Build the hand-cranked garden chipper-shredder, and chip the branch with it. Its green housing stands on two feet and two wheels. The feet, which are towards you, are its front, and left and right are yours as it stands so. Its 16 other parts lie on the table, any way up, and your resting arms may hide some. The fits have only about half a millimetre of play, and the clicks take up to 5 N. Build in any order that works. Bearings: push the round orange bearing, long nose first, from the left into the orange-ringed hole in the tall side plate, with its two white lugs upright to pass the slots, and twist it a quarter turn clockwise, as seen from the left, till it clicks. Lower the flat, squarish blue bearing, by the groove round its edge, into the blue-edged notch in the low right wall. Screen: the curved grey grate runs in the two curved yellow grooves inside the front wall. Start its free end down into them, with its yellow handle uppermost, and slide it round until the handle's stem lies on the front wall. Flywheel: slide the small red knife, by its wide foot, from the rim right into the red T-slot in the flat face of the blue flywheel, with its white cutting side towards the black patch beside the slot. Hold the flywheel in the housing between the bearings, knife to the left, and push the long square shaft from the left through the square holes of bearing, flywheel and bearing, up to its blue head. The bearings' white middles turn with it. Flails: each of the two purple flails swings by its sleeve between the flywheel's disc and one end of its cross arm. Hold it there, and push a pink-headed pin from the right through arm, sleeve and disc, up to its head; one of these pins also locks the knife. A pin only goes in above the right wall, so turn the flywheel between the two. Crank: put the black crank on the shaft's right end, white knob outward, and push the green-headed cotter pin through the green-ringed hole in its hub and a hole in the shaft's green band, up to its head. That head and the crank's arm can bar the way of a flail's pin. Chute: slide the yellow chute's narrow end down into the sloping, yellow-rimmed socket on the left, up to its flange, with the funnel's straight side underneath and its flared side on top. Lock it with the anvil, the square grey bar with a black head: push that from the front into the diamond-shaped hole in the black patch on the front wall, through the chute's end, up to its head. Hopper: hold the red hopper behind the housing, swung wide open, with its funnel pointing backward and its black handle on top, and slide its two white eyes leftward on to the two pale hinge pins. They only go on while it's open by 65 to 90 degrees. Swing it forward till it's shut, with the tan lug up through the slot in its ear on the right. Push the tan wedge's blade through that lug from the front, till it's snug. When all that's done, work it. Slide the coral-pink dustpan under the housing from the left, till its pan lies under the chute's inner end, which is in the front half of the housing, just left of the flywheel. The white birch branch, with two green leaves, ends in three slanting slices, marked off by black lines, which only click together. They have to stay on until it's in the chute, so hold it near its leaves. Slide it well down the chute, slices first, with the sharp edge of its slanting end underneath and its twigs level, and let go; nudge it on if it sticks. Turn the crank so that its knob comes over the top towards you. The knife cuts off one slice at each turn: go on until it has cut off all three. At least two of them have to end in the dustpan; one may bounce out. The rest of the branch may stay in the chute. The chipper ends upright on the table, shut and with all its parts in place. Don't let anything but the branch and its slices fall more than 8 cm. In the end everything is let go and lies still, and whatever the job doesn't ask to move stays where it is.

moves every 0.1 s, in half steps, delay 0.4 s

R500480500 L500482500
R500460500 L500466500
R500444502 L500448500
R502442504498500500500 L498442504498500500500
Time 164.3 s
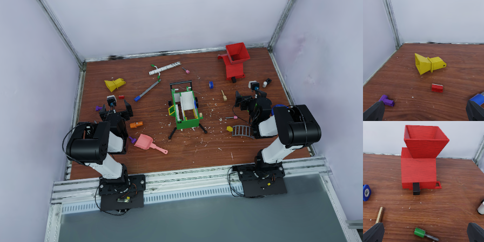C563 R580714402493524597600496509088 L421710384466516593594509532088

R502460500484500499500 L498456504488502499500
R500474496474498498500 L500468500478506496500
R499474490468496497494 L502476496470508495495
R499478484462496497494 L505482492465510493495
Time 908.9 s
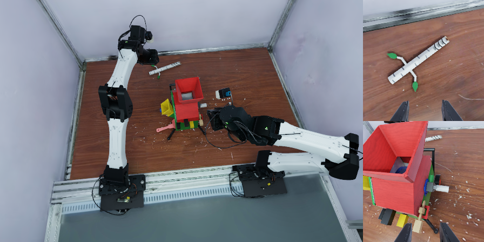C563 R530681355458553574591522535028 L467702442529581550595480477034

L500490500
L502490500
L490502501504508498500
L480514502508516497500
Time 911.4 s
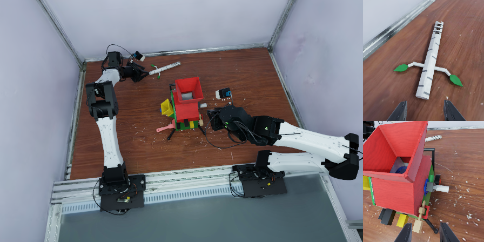C563 R530681355458553574591522535028 L452726447568552552560501420038

L514516503500506496500
L510514501500506496500
L508516499498506496500
L508516499498506496500
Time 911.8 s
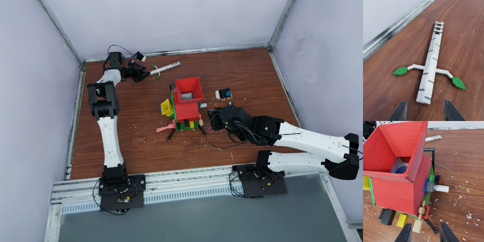C563 R530681355458553574591522535028 L454727448569551552559501419038

L508516499498506496500
L506516497498504496500
L504512496
L504504498
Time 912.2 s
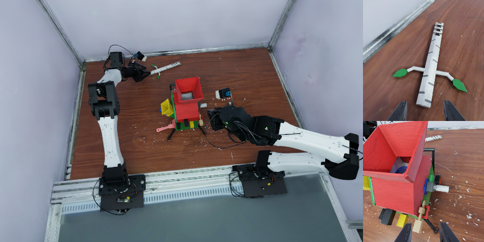C563 R530681355458553574591522535028 L454727448569551552559502419038

hold
hold
hold
L513512507
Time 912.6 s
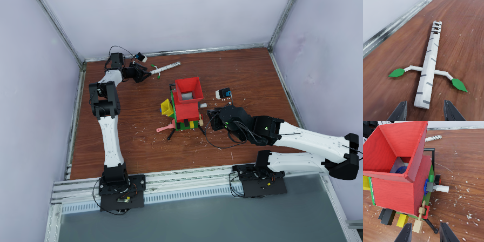C563 R530681355458553574591522535028 L455729448571550550558500418038

L523520514
L525520516
L522516518
L514506519
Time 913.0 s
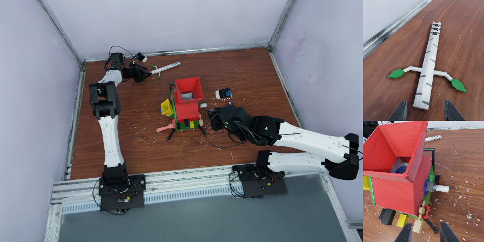C563 R530681355458553574591522535028 L455729448571549550557501418038

L508504519
L503504514
L501506514
L503508516498494502500
